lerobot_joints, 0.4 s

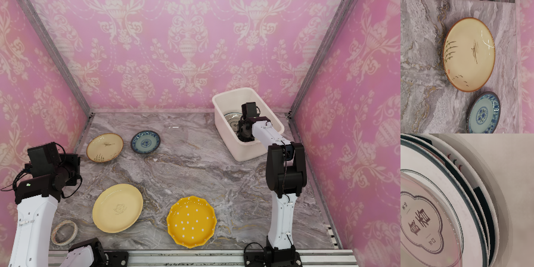R joints 6 123 97 -34 2 92, 531 -254 76, 50 2 -87, -86 -7 -50, 29. L joints 17 54 54 -43 0 -73, 277 393 228, 69 22 -69, 71 -8 70, 29. Camera -109 -46 883, 62 0 -78, 0 -100 0
{"right_j1.pos": 5.8, "right_j2.pos": 123.0, "right_j3.pos": 97.2, "right_j4.pos": -33.7, "right_j5.pos": 1.7, "right_j6.pos": 91.7, "right_grip.pos": 31, "left_j1.pos": 17.4, "left_j2.pos": 54.4, "left_j3.pos": 54.2, "left_j4.pos": -42.8, "left_j5.pos": 0.4, "left_j6.pos": -73.1, "left_grip.pos": 31}

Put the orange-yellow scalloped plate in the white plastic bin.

{"right_j1.pos": 5.4, "right_j2.pos": 114.3, "right_j3.pos": 110.6, "right_j4.pos": -56.3, "right_j5.pos": -4.4, "right_j6.pos": 83.1, "right_grip.pos": 32, "left_j1.pos": 17.4, "left_j2.pos": 54.4, "left_j3.pos": 54.3, "left_j4.pos": -42.8, "left_j5.pos": 0.4, "left_j6.pos": -73.1, "left_grip.pos": 32}
